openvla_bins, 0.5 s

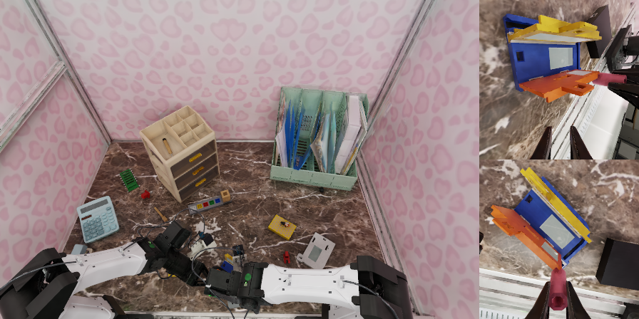R 13 375 764, -5 42 91, 98 -16 12, 19. L -94 366 798, 71 60 36, 53 -13 -84, 20. Camera 912, -1 -63 -77

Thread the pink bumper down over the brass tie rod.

128 137 137 128 128 128 12 128 128 128 128 128 128 55
